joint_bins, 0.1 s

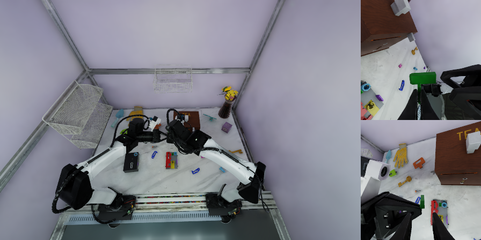R joints 53 84 87 -48 19 49, 284 -19 292, 66 33 -68, 8 -92 -38, 28. L joints -27 82 58 -7 49 -39, 292 14 252, 16 -93 -33, -40 -36 84, 4. Camera -109 -49 904, 63 -2 -78, -3 -100 0

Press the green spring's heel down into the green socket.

127 130 128 130 127 127 78 128 128 128 128 128 128 0
